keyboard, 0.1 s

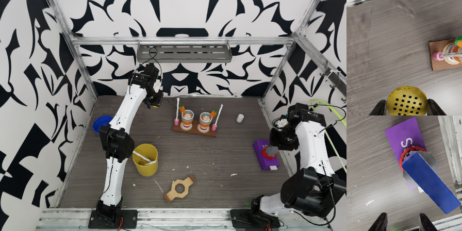R 459 693 405, 6 98 16, 93 0 -35, 35. L -85 664 633, 14 91 39, 95 -1 -30, 44. Camera 883, 1 77 64, 100 -1 0

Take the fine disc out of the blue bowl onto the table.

L> d25 f2 s10 e3 x6
